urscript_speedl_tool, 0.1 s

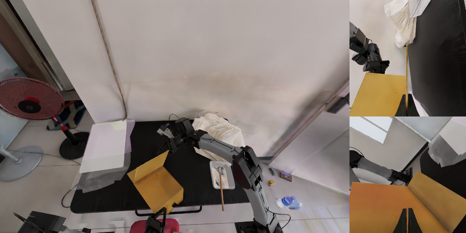R -75 675 391, -88 22 -43, -5 84 53, 4. L -42 735 151, 43 24 87, -11 97 -22, 3. Camera 894, 0 73 69, 100 -1 0

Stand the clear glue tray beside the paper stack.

speedl(in_tool([-0.163, -0.049, -0.051, 0.01, 0.02, -0.06]), a=5) # right
rq_move(202) # right
speedl(in_tool([0.000, 0.000, 0.000, 0.00, 0.00, 0.00]), a=5) # left
rq_move(255) # left
